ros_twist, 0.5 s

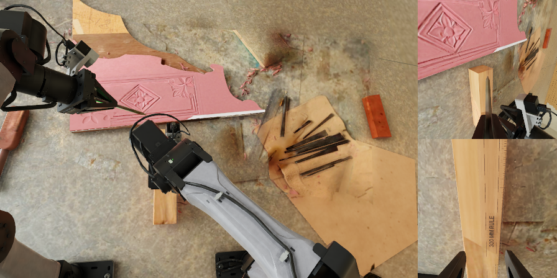R 235 -11 105, 8 9 -99, 0 -100 -9, 46. L 391 122 191, 5 -68 -73, 0 -73 68, 7. Camera 152 -24 712, 28 -14 -95, -4 -99 14

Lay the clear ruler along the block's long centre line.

right_twist: {linear: {x: 0.000, y: 0.001, z: -0.002}, angular: {x: 0.00, y: 0.01, z: 0.00}}
right_gripper: {position: 0.000}
left_twist: {linear: {x: 0.000, y: 0.000, z: 0.000}, angular: {x: 0.00, y: 0.00, z: 0.00}}
left_gripper: {position: 0.000}
